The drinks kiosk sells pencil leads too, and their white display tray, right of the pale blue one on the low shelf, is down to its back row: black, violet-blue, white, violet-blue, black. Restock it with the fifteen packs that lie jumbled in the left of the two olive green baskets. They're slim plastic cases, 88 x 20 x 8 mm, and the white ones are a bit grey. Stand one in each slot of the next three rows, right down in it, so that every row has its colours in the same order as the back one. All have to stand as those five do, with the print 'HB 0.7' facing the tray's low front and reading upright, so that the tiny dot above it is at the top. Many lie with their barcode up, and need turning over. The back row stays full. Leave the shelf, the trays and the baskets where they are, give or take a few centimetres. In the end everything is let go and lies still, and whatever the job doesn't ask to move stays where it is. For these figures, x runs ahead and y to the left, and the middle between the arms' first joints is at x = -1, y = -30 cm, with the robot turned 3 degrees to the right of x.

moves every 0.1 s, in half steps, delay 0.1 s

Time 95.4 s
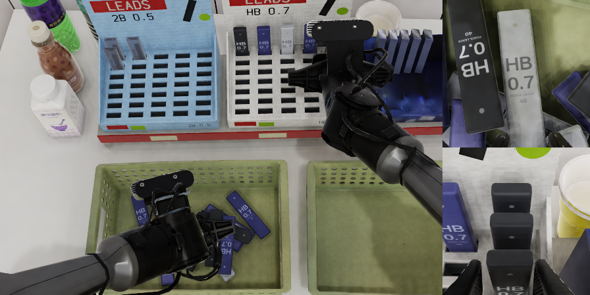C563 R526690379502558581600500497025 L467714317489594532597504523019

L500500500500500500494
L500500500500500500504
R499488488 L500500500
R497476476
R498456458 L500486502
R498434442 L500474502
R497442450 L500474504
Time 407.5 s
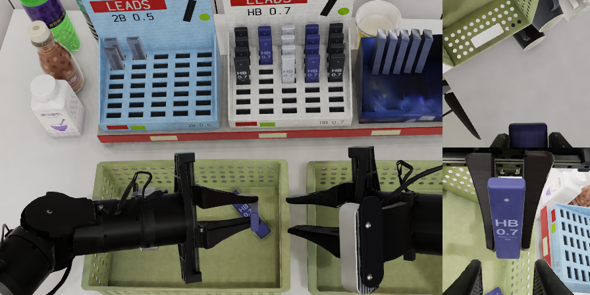C563 R506652301415545528500447585025 L496662307593532520500448586019

hold
L500500498500500500490
hold
L500500498498500500504
hold
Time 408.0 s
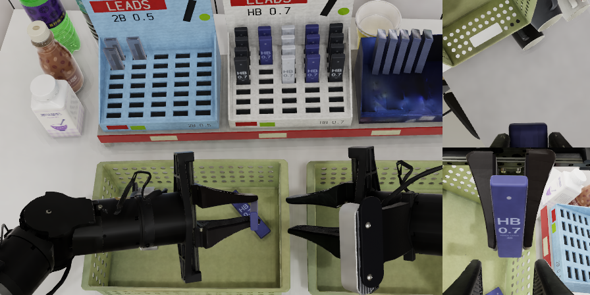C563 R506652301415545528500447585025 L496662307593532520500448586019

L500502500500500500490
R482502502498500502510
R468502503497500506510 L500502500500502500504
R462504504497500508505 L500502500
R465506512499502506500 L502502498500502500490
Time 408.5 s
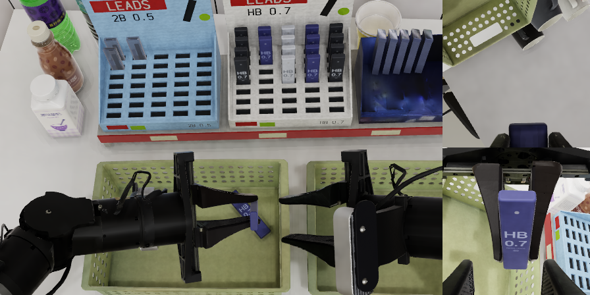C563 R503652300414544526499448586034 L496662307593532520500449586019

R469506513 L502502500
R475506511 L500502500500500500504
R481504512
R483500512 L500502502500500500490
R481500512
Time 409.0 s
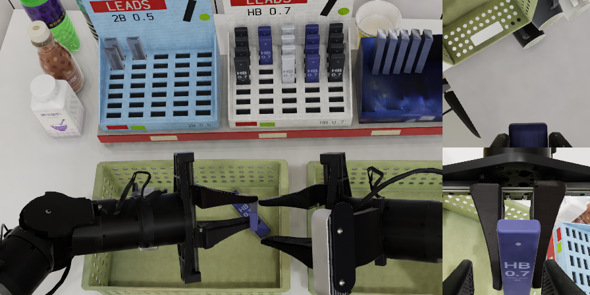C563 R498652300413542525500448586034 L496662307593532519500448586019

R483502512 L500502500498500500504
R485502512
R487504511 L500500500498500500490
R491502511
R493504513 L500500500498500500504
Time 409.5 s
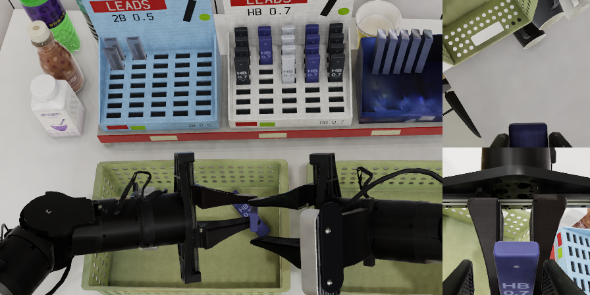C563 R495652300413542525500449586034 L496662307593532519500448586019

R495502513
R497504512 L500500500500500500490
R497502512
R497504512 L500500500502500500504
R497502510
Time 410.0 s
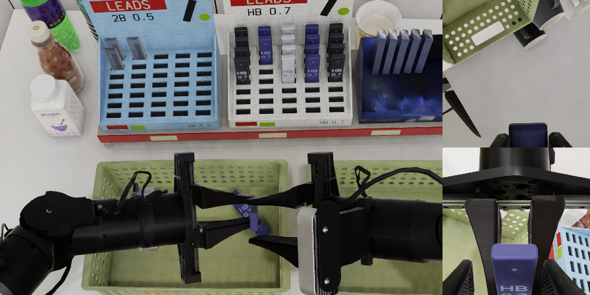C563 R495652300413542526501449586034 L496662307593532519500449586019

R499502506 L500500500500500500490
hold
L500500500500500500504
hold
R500500500500500500478 L500500500500500500490
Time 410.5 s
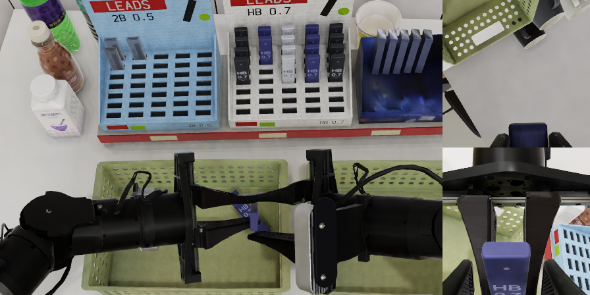C563 R495652301413542527501448586034 L496662307593532519500449586019

R500500500500500500478
R500500500500500500488 L500500500500500500504
R500500500500500500493
R500500500500500500493 L500500500500500500490
R500500500500500500493
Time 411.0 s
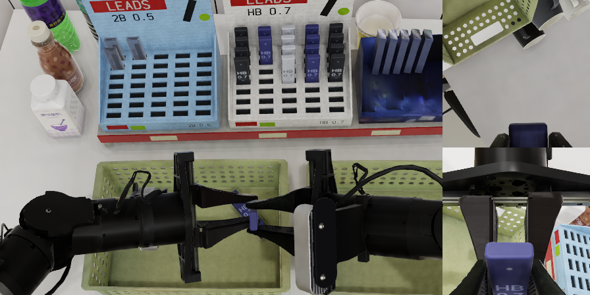C563 R495653301413542526501448586019 L496662307593532519500449586019

L500500500500500500504
hold
L500500500500500500490
hold
L500500500500500500514
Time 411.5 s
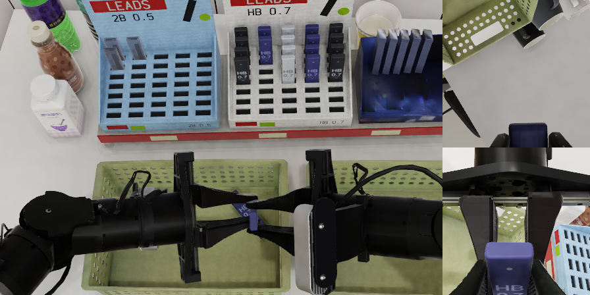C563 R495653301413542526501448586019 L496662307593532519500449586019

L500500500500500500512
L500500500500500500507
hold
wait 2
L488500501
L474500503
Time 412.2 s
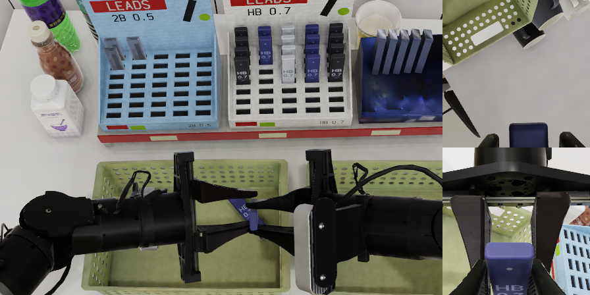C563 R495653301413542526501448586019 L495662307593532519500449586030

R498518498485504494490 L463504494502504504500
R496536496472508487490 L456512483505508510500
R496550496464512480504 L464522468508514517500
R498556496461514478500 L475530458508520521500
R502556496461516476490 L483534458509522525500
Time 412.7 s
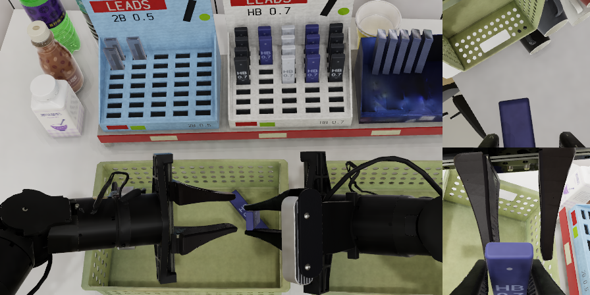C563 R494658302418552525503460591019 L489663306592536517505448585030

R506556495461520476490 L487534457509522525500
R508554501465524476504 L488532461511520527500
R511552505467526475500 L488530463513520527500
R513550511471530477490 L488528467513520525500
R517548512473532477490 L487526469513520525500
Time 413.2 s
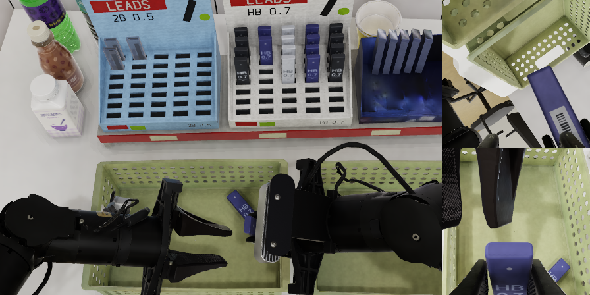C563 R495668303432570523514482597019 L486671298586551506527446580030

R518542516477536476504 L485524473515520525500
R520538520479538476500 L485522475515520525500
R521534524484540480490 L484520480517518524500
R523532528488542479490 L482520482517518524500
R521528532492544483504 L480520484517518524500
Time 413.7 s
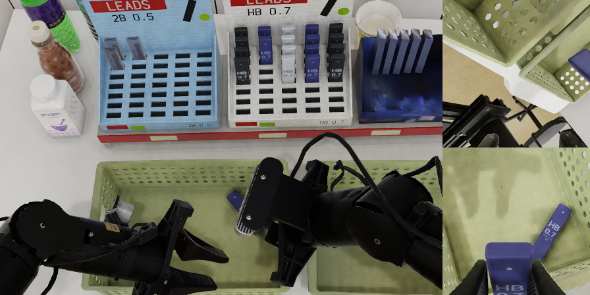C563 R497677308450582527537492593019 L483677293576565499547446570030

R522524534494546483500 L479518488519518524500
R522518536499546486490 L477516492521516524500
R522512538503546488490 L477514494521516524500
R522506540505546491490 L476512499521516524500
R521502542507546493490 L476510503523516524500
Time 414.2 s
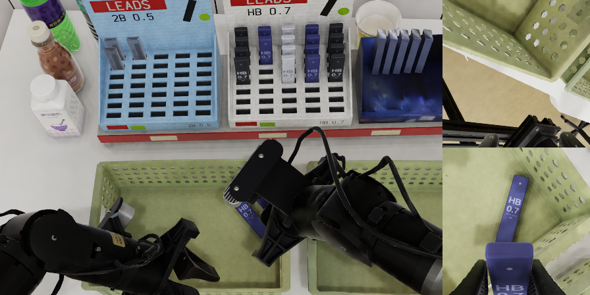C563 R500681315468587539563489577019 L479682290563577497565449557030

R519498542512546495490 L477508507524514522500
R517496542514546497490 L475506509524514522500
R513490543516546500490 L475504511524514522500
R513486543518546502490 L475502515526514521500
R511480543521544506490 L476500517526514519500
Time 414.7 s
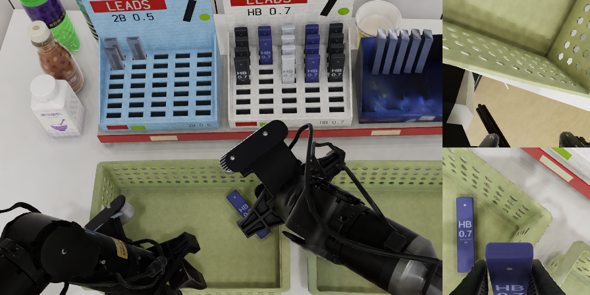C563 R502680324484583554584483552019 L474684290549587501579455541030

R508476541523542508490 L478498520526514519500
R506472542525540509490 L478494522528514517500
R504470540527538511490 L478490524530512517500
R502466538530536515490 L481486528530512517500
R500464538530536517490 L483484532532512517500
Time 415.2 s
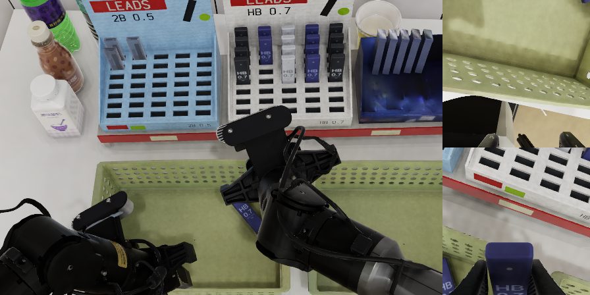C563 R501676332495572569596484524019 L468686292537593509589462526030

R496464541532532519490 L483480534532512515500
R495466545532532519490 L486478536532512515500
R496486561528526517490 L488476535532512513500
R498504573524522516490 L490474535531510511500
R501510562517514510490 L493476529527508505500
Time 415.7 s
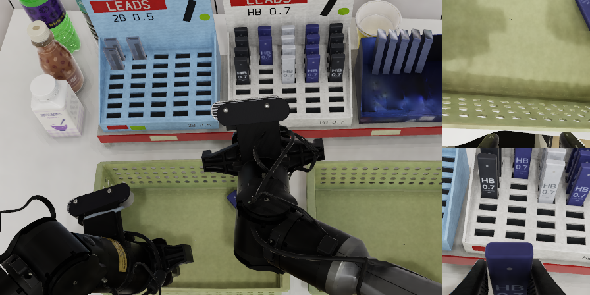C563 R498672342500557582600496502019 L465684297526594522595471511030

R509520563511508505490 L497474528524506503500
R510524559506504501490 L501474526523506504500
R510524555 L503474526522506502500
R511522549 L503476524520506502500
R510512535 L504480520516504498500
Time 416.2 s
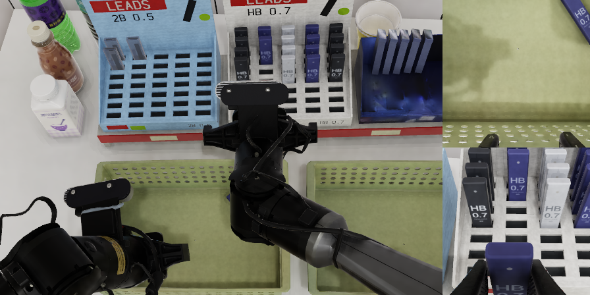C563 R498679353503553585600499497019 L463682300521593531597477503030

R509506531 L504478520516504498500
R507500527 L504476520516504498500
R507498527 L506476519518504498500
R509498525 L506476517516504498500
R510498523 L506478517516504496500
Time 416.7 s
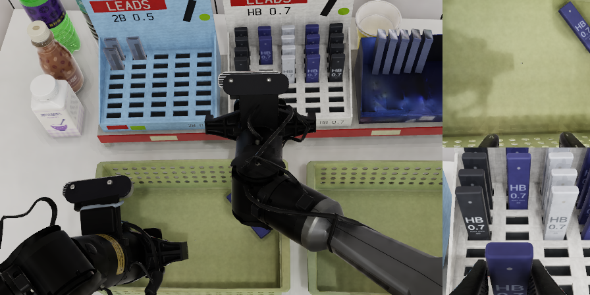C563 R498681358503553585600500497019 L462680302519591536598480499030

R510498523 L506478517514504497500
R508498523 L506478515514504497500
R508498519 L508478515514504497500
R509498513 L507480513512504497500
R509498507 L507482511510502495500
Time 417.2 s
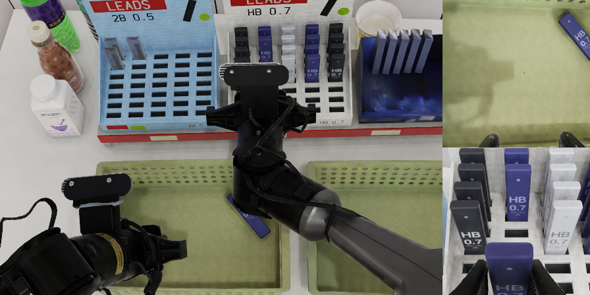C563 R498682362503552585600500497019 L462679304518590539598481497030

R509496505 L507484509510502495500
R508496503 L507486509510502495500
R506496503 L507486509508502495500
R506496503 L507488507506500495500
R504496502 L504492504
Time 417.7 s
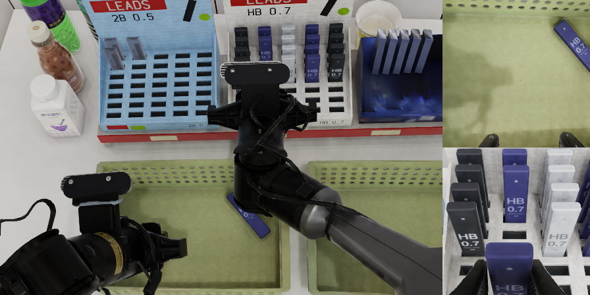C563 R499682362503552585600499497019 L462678304520589542598481495030

R504496502 L502496502
hold
hold
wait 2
R501496530
R502494556
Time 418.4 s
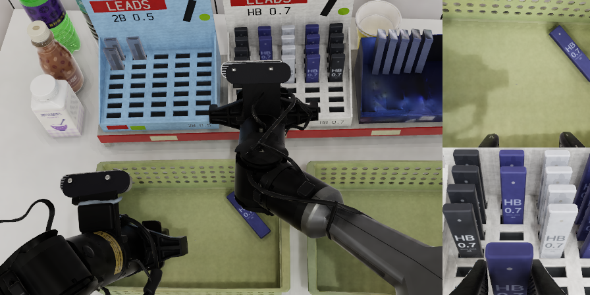C563 R499682363503552586600499497019 L463677305521588543598479495030

R502498558
R504508556
R499512548
R498512540
R498512534
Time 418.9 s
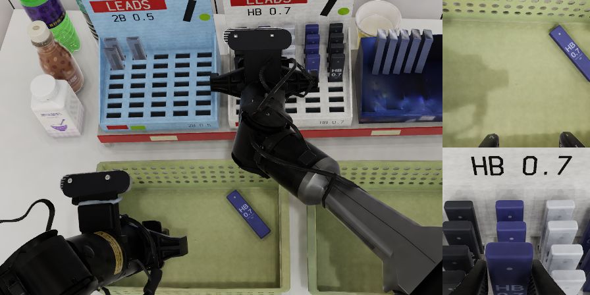C563 R500680375503551586600500496019 L463677305521588543598479495030

R499512528
R500514518
R503516510
R503518506
R502518504
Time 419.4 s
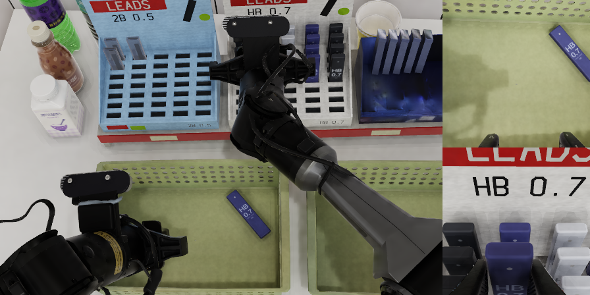C563 R499681379502551586600500497019 L463677305521588543598479495030

R502518504
R502518502
R502518502
R502520500
R502524500
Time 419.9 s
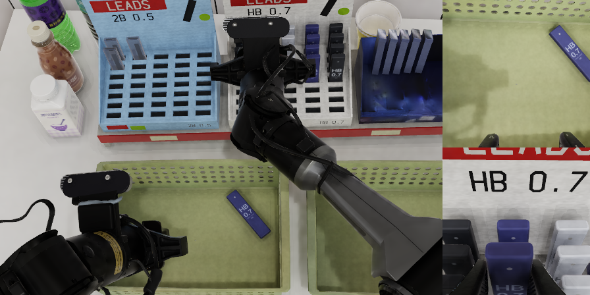C563 R499682380503552586600500497019 L463677305521588543598479495030

R500524502
R498522502
R500518502
R500516502
R500514502
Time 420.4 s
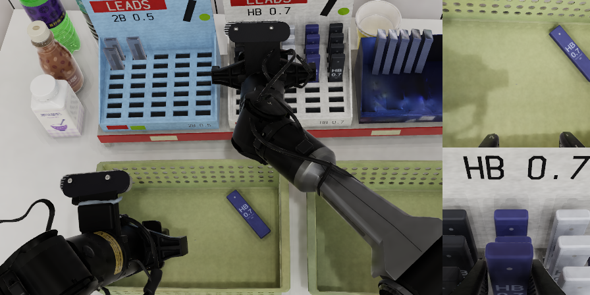C563 R500684380503552585600500497019 L463677305521588543598479495030

R500510502
R498510502
R498512502
R500510500
R500508500
hold
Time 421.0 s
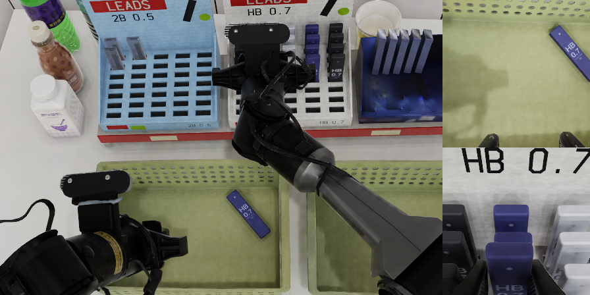C563 R500686380503552585600499497019 L463677305521588543598479495030

hold
hold
R500506500
R498512500
R498514500
R500516500
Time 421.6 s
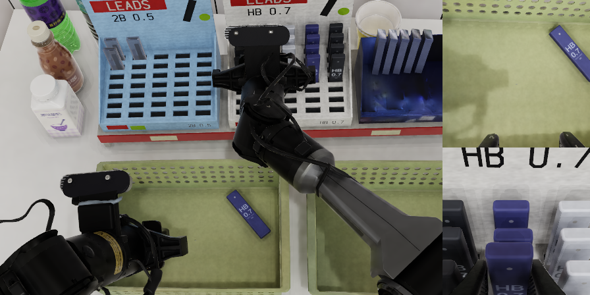C563 R500687380503552585600499497019 L463677305521588543598479495030

R500518500
R500516500
R500512500
R500508500
R500504500
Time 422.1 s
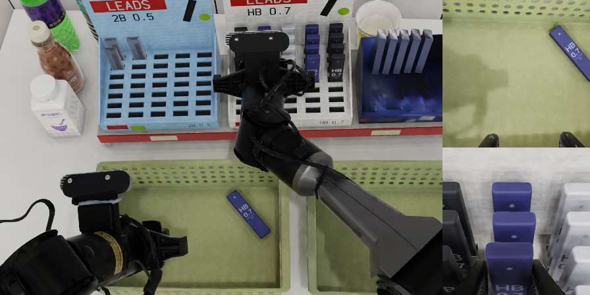C563 R500690380503552585600499497019 L463677305521588543598479495030

hold
hold
hold
R500502500500500500514 L513506509498494496500
R500502500500500500506 L526510517495486492500
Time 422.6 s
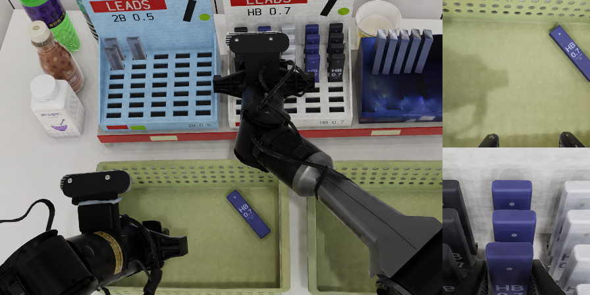C563 R500690380503552585600499497021 L463677305521588543598479495030

R498488484 L537516524493482491500
R496474466 L543516528493480489500
R499454448 L541518526493480489500
R497432434 L537514522495482488500
R499426432 L532512519497486490500
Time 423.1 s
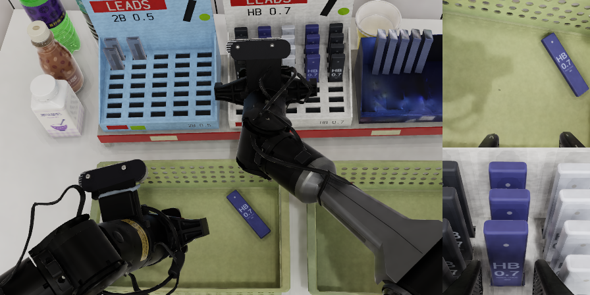C563 R500689375503553585600498498025 L469681309520589541596474509030

R519428434498498500500 L530512519497486492500
R538432438494496499500 L530514519495486492500
R546436443492496497500 L530514519495486492500
R552440444490494497500 L530516517495486490500
R556446444488492497500 L532516517495486490500
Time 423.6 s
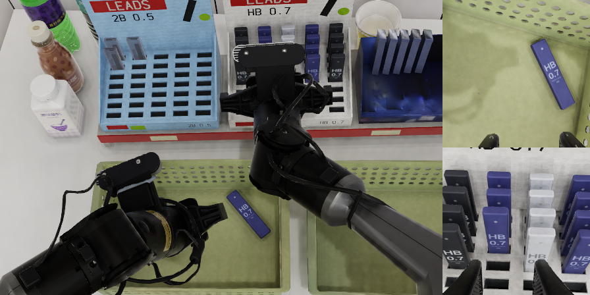C563 R504676363500555584600498501025 L474684312520589540593470520030

R560450443486492497500 L532516517495486490500
R562452441488490497500 L532518517495486492500
R558454438488488497500 L530518517495486492500
R556456438488486499500 L530518515495486492500
R551460434490484501500 L530520515495486490500
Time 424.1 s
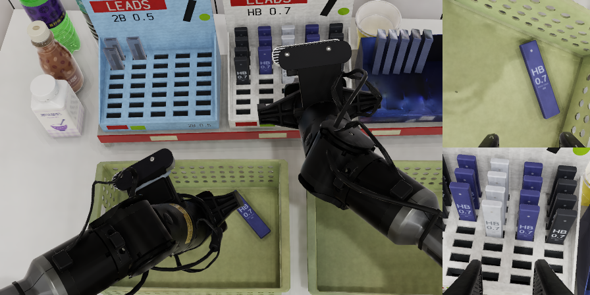C563 R516666352496561579600496508025 L479688315520590539589466531030

R551462430492484501500 L530520515495486490500
R545464431494482503500 L530520515495486492500
R543466429496480502500 L530520515495486492500
R540468425496480504500 L530522515495486492500
R538470426496480504500 L530522515495486492500
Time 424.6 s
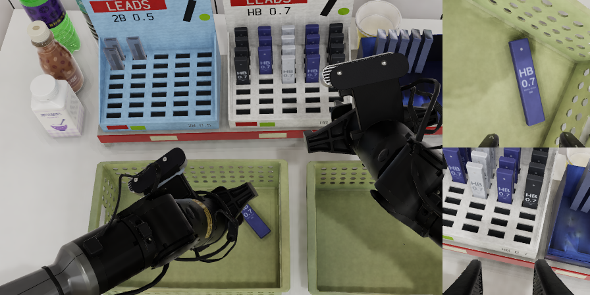C563 R527660338488566574598497519025 L484693317521590538584464541030

R534472422499478506500 L530524513495486492500
R532476420501478506500 L528524513495486490500
R530478420503478506500 L528524513495486490500
R528482419505476506500 L528522513495486492500
R525484417507476507500 L525522511495486492500
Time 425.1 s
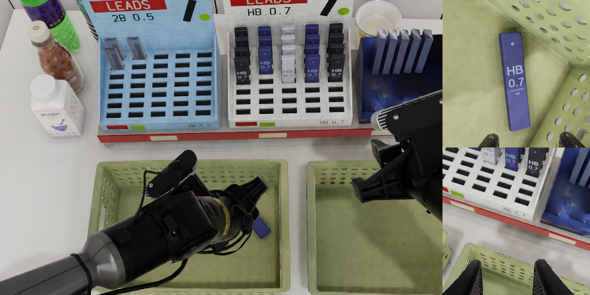C563 R535655322476566571595499533025 L489698319521591537577461550030

R522486421507478507500 L523520510495488494500
R512488444507484507500 L517514508496492496500
R507490453507486505500 L513510507498494496500
R506492457507486505500 L511508505
R506494459509486505500 L511510505498496496500
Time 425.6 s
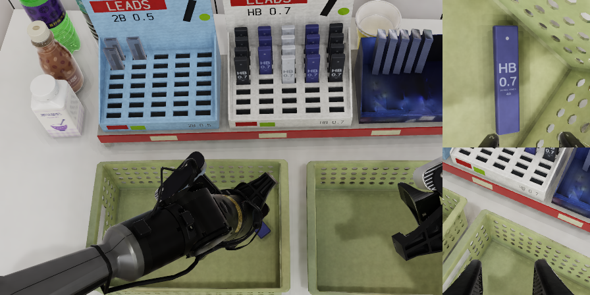C563 R540654309467563570590499544025 L492701320521591536573461556030

R504492463507488507500 L510510503
R501492470507490507500 L508508503
R499492476507492505500 L506506503498496498500
R500492478505494506500 L506504503
R500492480505494506500 L508504503
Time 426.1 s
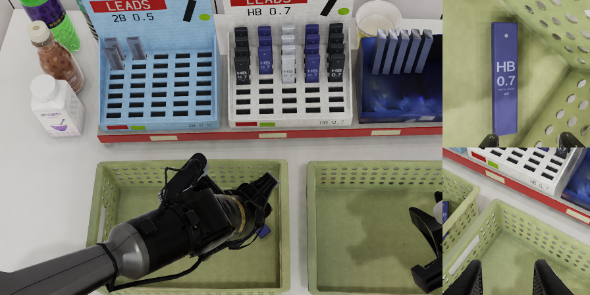C563 R542655303461560570587499549025 L493702321522591535571461558030

R500492480505494506500 L508504503
R500492480504494504500 L508506503498498498500
R499492486504496504500 L506504503
R497492492502496504500 L506502501
R495492494 L504500502
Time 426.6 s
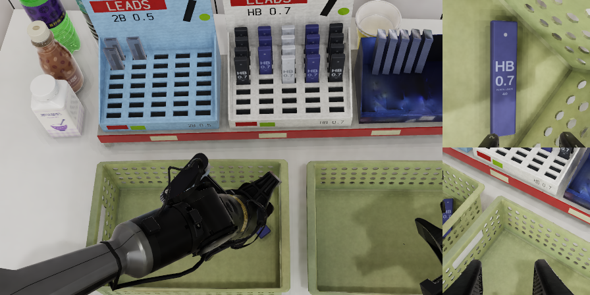C563 R543654300459559570586499551025 L493703321521591535571461559030

R495492494 L504502502
R495492494 L504502502
R496492496 L504502502
R496494496
R498494498
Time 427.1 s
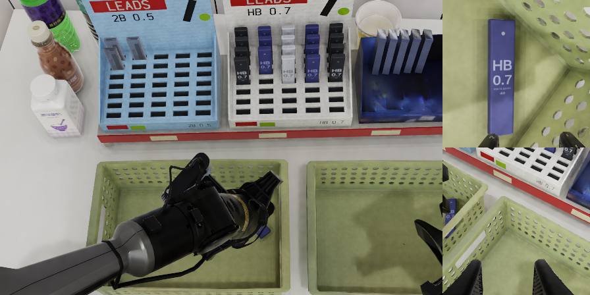C563 R542654300458558569585500552025 L494703321522591535570461559030

R498496498
hold
hold
hold
L508520519502500500470
L518542538502500500470
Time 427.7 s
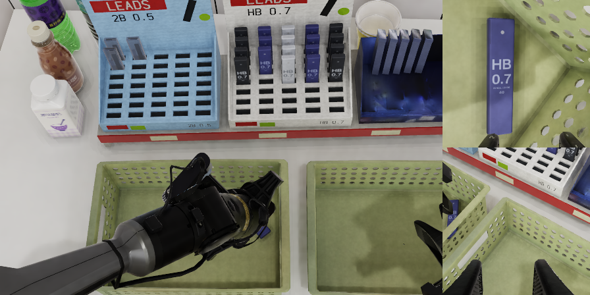C563 R542654299457558569585500552025 L494704321522591535570461559023

L520542538500500500485
L516540533
L511540527
L506538519
L503534512
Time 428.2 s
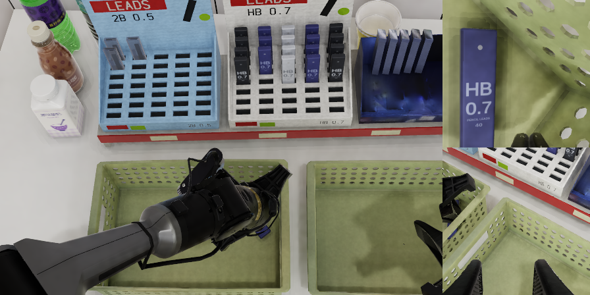C563 R542654299457558569585500552025 L498713327522591534569461561000

L499524506
L496522500
L494520497
L493518495
L493514495
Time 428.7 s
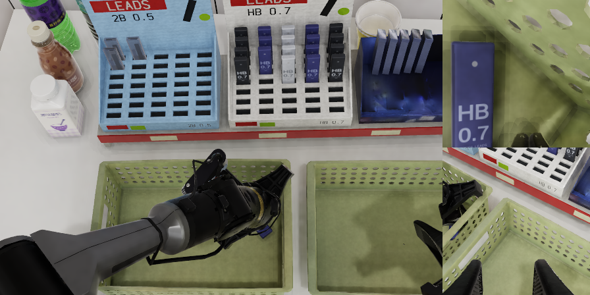C563 R542654299457558569585500552025 L498717329523591535569460560000

L493510495
L485508494
L479508490
L468508487
L463502488
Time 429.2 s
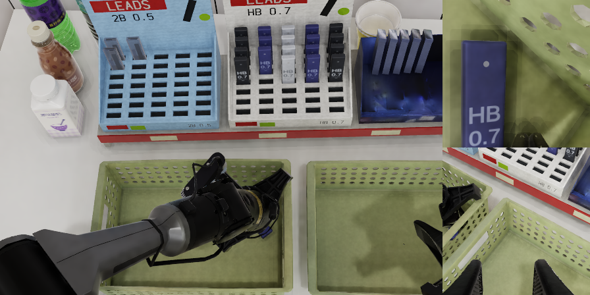C563 R542654299457558570585500552025 L497718328523591534569460560000

L461498488
L459498488
L458500486
L460500486
L460500484
